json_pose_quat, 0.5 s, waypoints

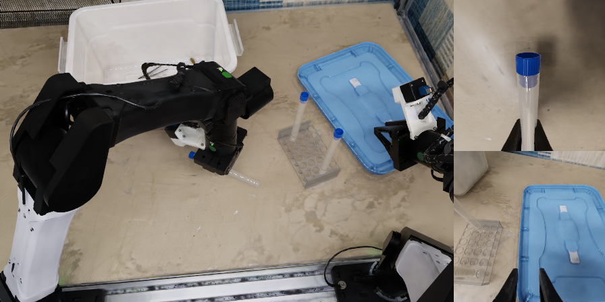R 252 -338 117, 78 28 -56, 34 -94 0, 24. L 247 -24 33, -1 0 -100, 85 -53 -1, 13. Camera -119 -1 714, 51 -5 -86, -9 -100 0
{"right": {"position": [0.252, -0.338, 0.117], "rotation": [0.081, -0.870, -0.153, -0.461], "gripper": 0.024}, "left": {"position": [0.247, -0.024, 0.033], "rotation": [0.002, -0.875, -0.484, 0.003], "gripper": 0.013}}

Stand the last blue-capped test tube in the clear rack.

{"right": {"position": [0.252, -0.338, 0.118], "rotation": [0.081, -0.870, -0.154, -0.462]}, "left": {"position": [0.246, -0.045, 0.110], "rotation": [-0.071, -0.915, -0.382, -0.110], "gripper": 0.000}}
